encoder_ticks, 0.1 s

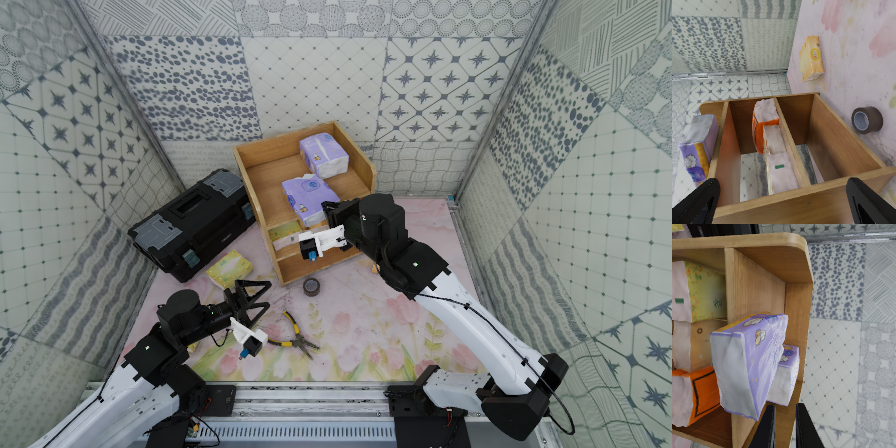R joints 41 72 83 -25 4 -90, 315 -46 412, 77 59 -25, 19 16 97, 12. L joints -34 30 25 -10 21 97, 191 110 227, 56 -80 -24, -13 20 -97, 90. Camera -107 -65 881, 63 0 -78, 0 -100 0
2518,2869,2990,1769,2097,1024,12,1666,2390,2331,1939,2282,3154,90

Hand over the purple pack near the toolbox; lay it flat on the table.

2534,2838,2887,1861,2150,1042,55,1666,2390,2331,1939,2282,3154,91
